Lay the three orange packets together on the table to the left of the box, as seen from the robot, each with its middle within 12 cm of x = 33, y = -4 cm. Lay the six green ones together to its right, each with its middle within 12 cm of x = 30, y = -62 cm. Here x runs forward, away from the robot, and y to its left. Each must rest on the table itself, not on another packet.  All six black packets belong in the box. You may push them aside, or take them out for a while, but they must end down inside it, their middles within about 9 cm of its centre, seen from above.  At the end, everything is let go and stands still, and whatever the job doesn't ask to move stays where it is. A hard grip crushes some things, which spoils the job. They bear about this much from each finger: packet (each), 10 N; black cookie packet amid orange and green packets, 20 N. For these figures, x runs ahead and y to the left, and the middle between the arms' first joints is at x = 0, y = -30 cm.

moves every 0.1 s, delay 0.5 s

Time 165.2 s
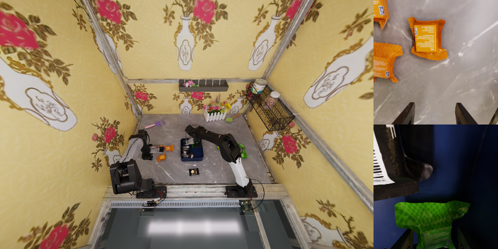C550 R519717377508597521492480598049 L429699341508600501514500401049

R501502498499499500495
R500501498499499500495
R500501498499499500495
R501501499499500500495
R501501499500500500495
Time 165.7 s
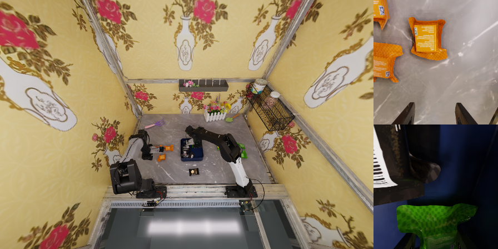C550 R520718377509598520492481598042 L429699341508600501514500401049

R501500499500500500495
hold
hold
hold
hold
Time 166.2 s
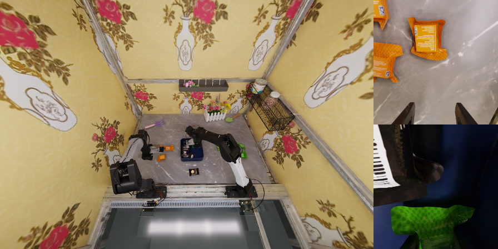C550 R520718377509598520491481598033 L429699341508600501514500401049

R500500500
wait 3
R500500500500500500505
R500500500500500500505
R500500500500500500496
R500500498499500500495
R500500499499500500495
hold
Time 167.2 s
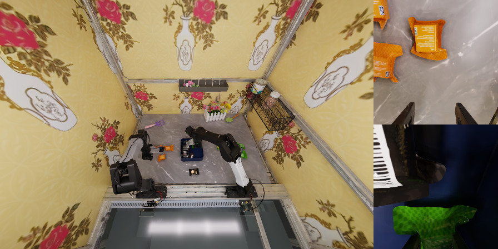C550 R520719377509598520491481598032 L429699341508600501514500401049

hold
hold
hold
hold
hold
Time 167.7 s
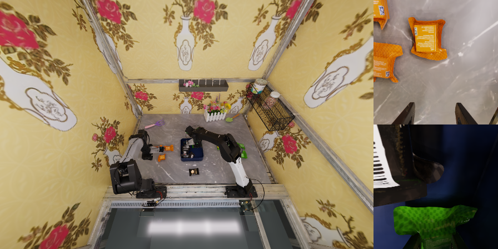C550 R520719377509598520490481598030 L429699341508600501514500401049

hold
R499495500501500501500
R499491500
R499484500503500503500
R499477501504500504500
R499468501506499505500
R499459501508499506500
R498449502510499507500
R498445503511499508500
R499444503511499508500
R501445502511499508500
R502458501509500505500
R502470500507500504500
R502481500505500502500
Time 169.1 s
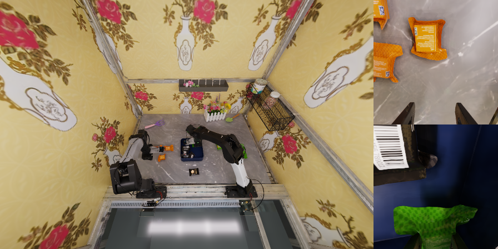C550 R520710377504597525491476597030 L429699341508600501514500401049

R503485500504500501500
R502484501504500502500
R502484502504501502500
R501485501504501502500
R500488501503500502500
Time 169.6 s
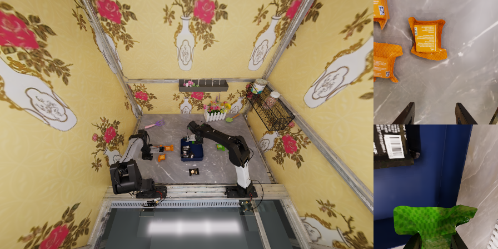C550 R520700377499595530491470595030 L429699341508600501514500401049

R501493501
R501499502
R500502501
R500502501
R500502501
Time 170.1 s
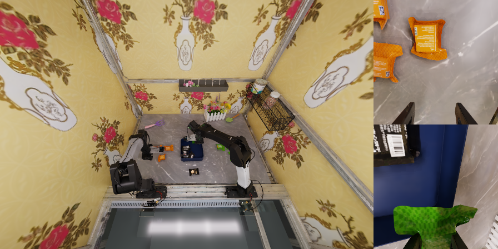C550 R520697377497595532492467594030 L429699341508600501514500401049

R500502502
R500502501
R499501501
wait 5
R507496497
R515490493498500499500
R527486486496500499500
R537479481495501500500
R534480480495500500500
R533484477494499501500
R533492475492498501500
R536497471489498500500
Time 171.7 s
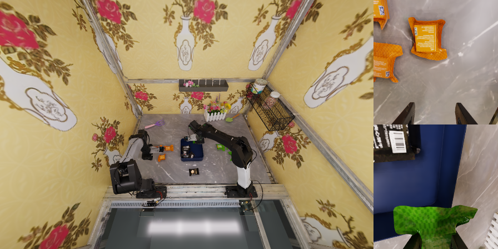C550 R522696376498595532491468594029 L429699341508600501514500401049

R539497472489499500500
R539497471489498501500
R537500470489498501500
R537503469488498501500
R536506470488497501500
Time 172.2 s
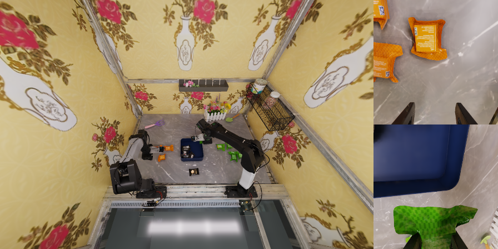C550 R537691370500596528493472596029 L429699341508600501514500401049

R535508470488497501500
R533513471488497501500 L506495498
R530518471489497502500 L511490497
R528521472489497502500 L515486496
R522527477490497502500 L523482494501499500513
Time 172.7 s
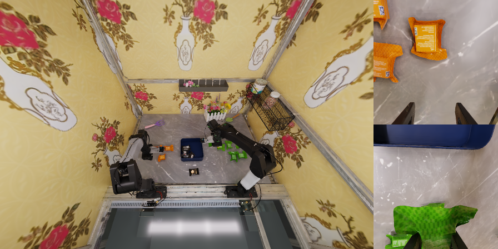C550 R554691363501598518494482598029 L429699341508600501514500401049

R517530483492497503500 L529480492501498500513
R512533486493497503500 L531481490500498500507
R507530490495498504500 L535484488500497500500
R501527494497498504500 L538487487500496500500
R498525496497498504500 L540489487500495500500
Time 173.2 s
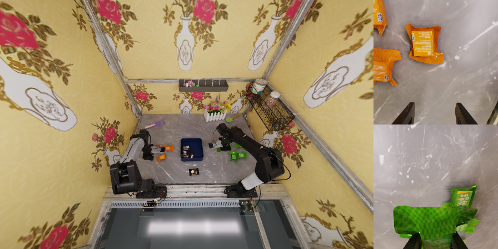C550 R568699354503600505494495600029 L433697340508600500513499401055

R497523496496499503500 L540492487500494500500
R498521495496499503500 L540494488501494500500
R498519494496500503500 L539494490501494500500
R498516493496500503500 L540494491502493500500
R498514493496500503500 L541494493503493499500
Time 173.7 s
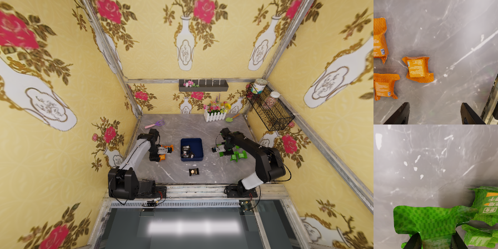C550 R573710351503600503492498600029 L448693335508600500509499400062

R498512493495500502500 L541496494503493499500
R498510492495500502520 L541498495502493500500
R498508492495500502520 L543498497502493500500
R498506491495500502511 L544498498503494499500
R498506490494500502500 L545498498504494498500
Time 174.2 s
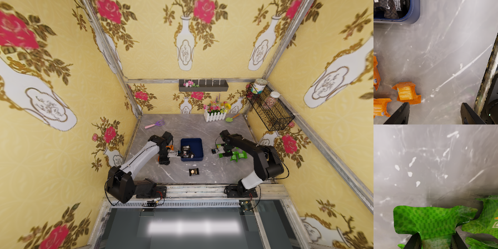C550 R573715351502600503492497600029 L465692329508600498508498400062

R498506489494500502500 L545498497504494498500
R499506490495500502500 L545498497504495498500
R499496491496500501500 L546501497504495498500
R500486494497500501500 L546504497504495498500
R500478497 L546507497503495498500
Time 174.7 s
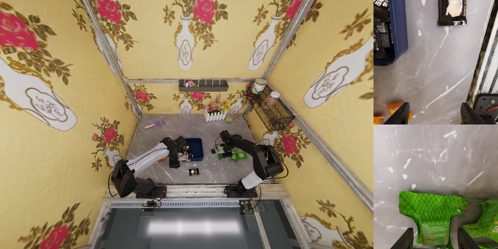C550 R573716352502600504492497600049 L481692323507600497509497400062

R503466500 L542515498503495498500
R508458501 L539522499504496498500
R511455500 L534526500504496497500
R508466498 L526518503504497497500
R512476494 L517510505504497497500
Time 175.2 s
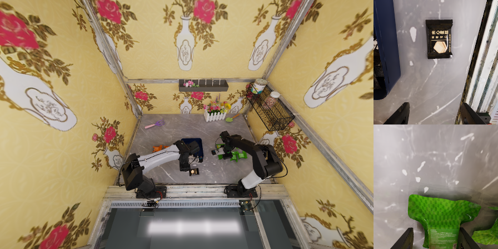C550 R573716349501600497492503600049 L498694319507600498509497400062

R516483493 L509504505503498498500
R519483495 L506502504503498499500
R516483497 L505502503503499499500
R512485498502498500500 L504502503
R509486498502497500500 L504502503
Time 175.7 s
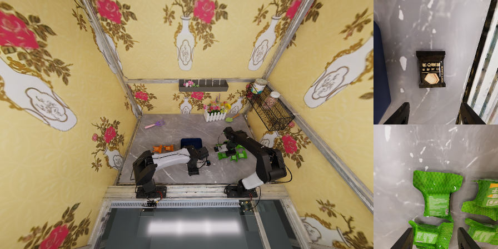C550 R576706349500600498493502600049 L508701317508600498511497401062

R508487499503498500500 L502503502
R508486500504498500500 L500502501
R509486501504499500500
R508487500503499500500
R505489500
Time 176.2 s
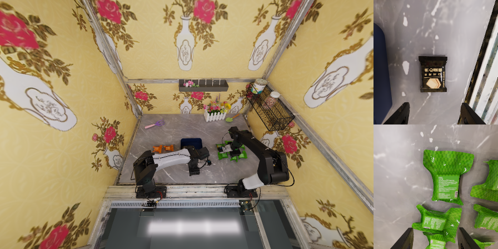C550 R583703347500600496493504600049 L510701318509600500512499401062

R502489501503499500500
R501489502503499500500
R501490503503499500500
R500490503503499500500
R500490503504500500500
